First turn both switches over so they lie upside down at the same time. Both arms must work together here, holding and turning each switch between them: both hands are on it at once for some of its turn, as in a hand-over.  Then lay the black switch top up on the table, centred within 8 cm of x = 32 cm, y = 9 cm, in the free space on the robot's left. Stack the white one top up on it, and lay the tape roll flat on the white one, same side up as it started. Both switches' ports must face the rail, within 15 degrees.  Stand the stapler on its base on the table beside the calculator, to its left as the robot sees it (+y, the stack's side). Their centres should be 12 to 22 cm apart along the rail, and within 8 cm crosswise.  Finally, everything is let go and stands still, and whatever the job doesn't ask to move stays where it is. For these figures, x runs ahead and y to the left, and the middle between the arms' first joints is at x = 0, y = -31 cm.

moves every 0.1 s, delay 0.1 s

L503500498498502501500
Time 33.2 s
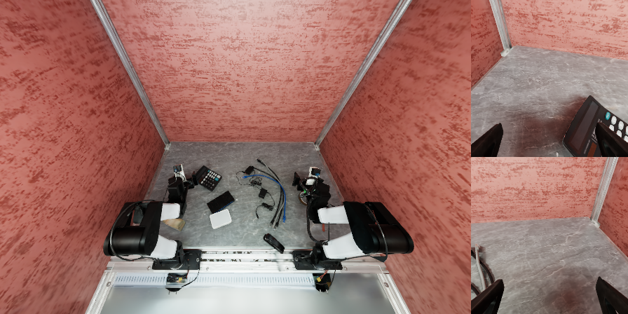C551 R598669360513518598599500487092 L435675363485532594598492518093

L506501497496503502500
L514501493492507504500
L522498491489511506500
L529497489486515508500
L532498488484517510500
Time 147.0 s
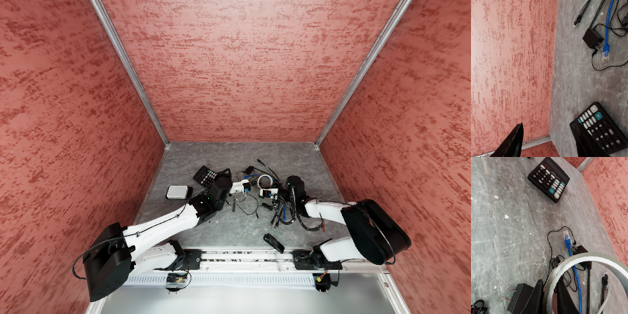C551 R538679340423544547514441579013 L496649346522535591509592462051

R465473512522489501490 L502477506509496492500
R462473511523488502490 L502477506508497492500
R459473511523487501490 L502478506508497492500
R463474510521489502490 L503479506508497492500
R461472509522487502490 L503478506508497492500
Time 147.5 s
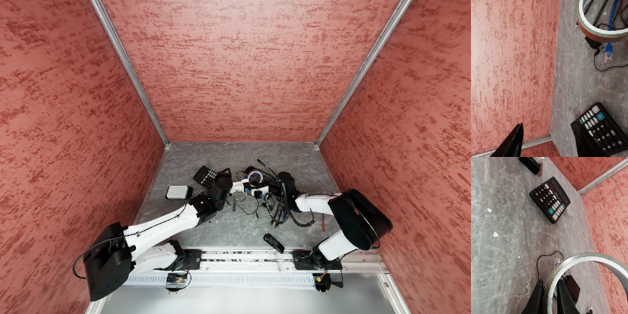C551 R525677344417539541500427569013 L496649346521534592510593463051

R460473508523486502490 L503478506508497492500
R464476507520488502490 L502478506508497492500
R463476504519487503490 L502478505508497492500
R466476502518487503490 L503478505508497492500
R466476502517487503490 L503478505508497492500
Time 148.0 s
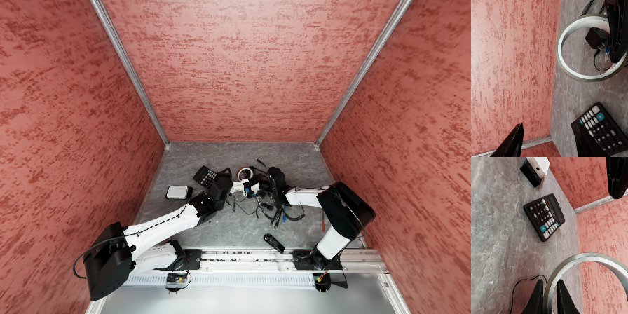C551 R514674348413534535489417555013 L496649346521534592510593463051

R472478499515489503490 L502478506508497492500
R476482497512491503490 L502478506508497492500
R479486497510492502490 L503478505508497492500
R480487497509492502490 L503478505508497492500
R482486497509493503490 L503478505508497492500
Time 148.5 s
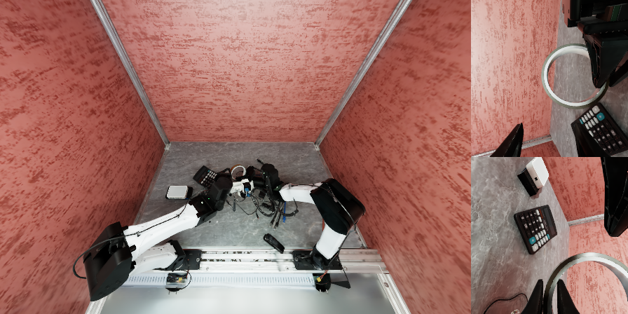C551 R506671350410531531484411543013 L496649346521534592509593463051

R483486497508493503490 L502478506508497492500
R486488496507494503490 L502478506508497492500
R485487496507494503490 L502480505507497492500
R485487496507494503490 L503482504507498493500
R485487496506494503490 L502482504506498493500
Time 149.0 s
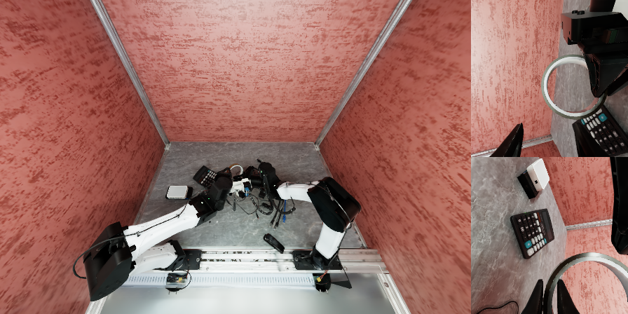C551 R503670351409530528481409537013 L496648347521532592511593465051

R488488495505495503490 L503483504506498493500
R491489495504496503490 L502483504506498493500
R492489495503497503490 L502483504506498493500
R491489495503497504490 L502483504506498493500
R491488495503497504490 L502483504506498493500
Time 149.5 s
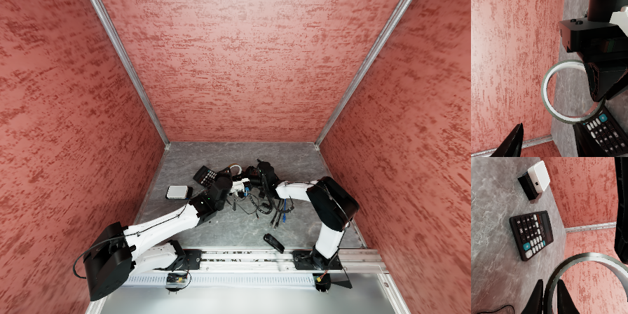C551 R502670351409530527480409536013 L496648347521532592511593465051

R491488495504497504490 L502483504506498493500
R492488495503497504490 L502485504505498494500
R492488496503497504490 L502488502504499495500
R492488496504497504490 L502492502503499496500
R492488496504497504490 L502493501502499497500
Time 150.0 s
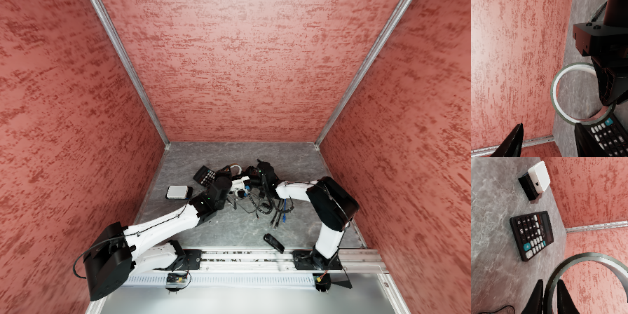C551 R501670351409530527480409536013 L496645347521528594515594469051

R492488496504497504490 L501495501
R492488496503497504490 L501496501
R492488496503497504490 L501496501
R492488497504497504490 L501496501
R493488497503498504490 L501496501
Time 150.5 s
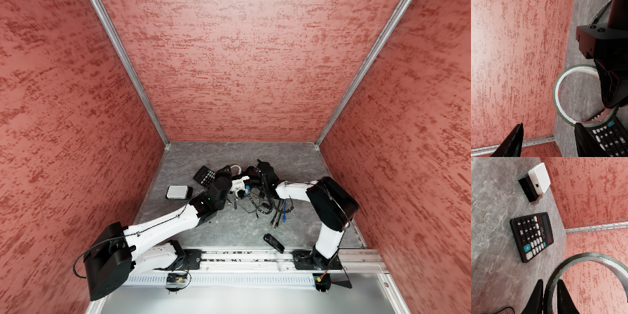C551 R501670350408530526480409535013 L496644347520527594515594470051

R493489498503498504490 L501496501
R494489498503498504490 L501497501
R494488498503498504490 L501497501
R494488498504498504490 L501497501
R494488498504498504490 L501498500
R494488498504498504490
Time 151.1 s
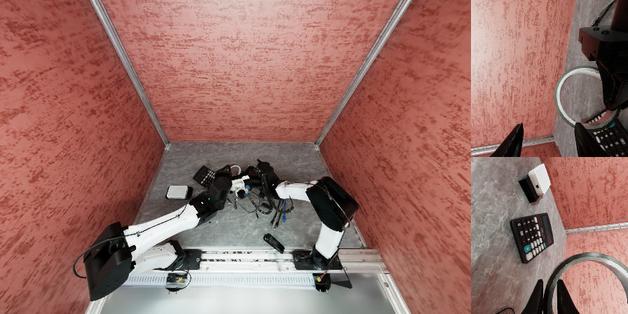C551 R501670350408530525480409535013 L496644348520526594516594470051

R494488498504498504490 L501498500
R494488498504498504490 L501498501
R495490498503499503490
R496493499
R498495500 L501498501
R499496501 L501498501
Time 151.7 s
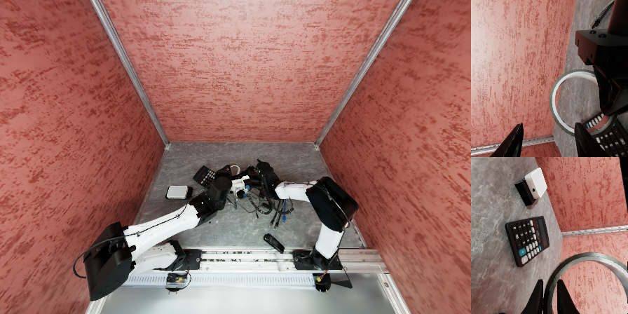C551 R500668349407527525481407533013 L496644348520526594517594470051

R500497502 L501498501
R500497501 L501498500
R500497501 L500497500
R500497501 L500498500
R500497501 L505497508501501498500
R500497501 L509497515502502496500
R500497501 L510498522502503496500
R500497501 L510495524502503496500
R500497501 L508493524503503497500
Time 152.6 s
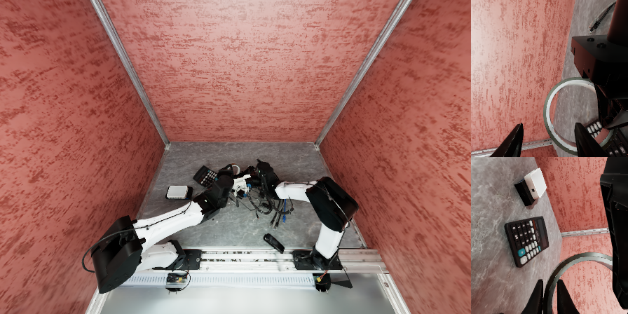C551 R499668349407527525481407532013 L498646351521527594517594469051

R500497501 L508493522503503498500
R500498501 L506495519502502499500
R500498501 L505496517
L504495513
L502495510
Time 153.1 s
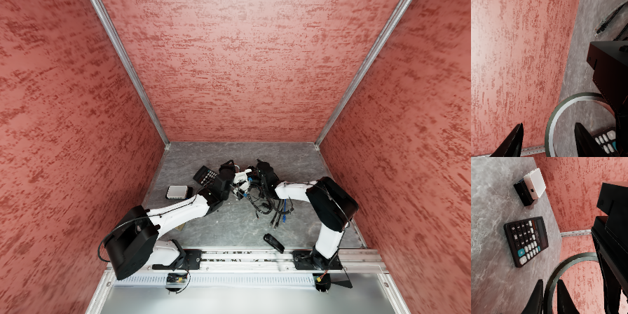C551 R499667349407527525482407533013 L500647359522526594520593470051

L501495506502502501460
L501494505502502501460
L501494504502502501470
L501494504501501501488
L500494504501501501489
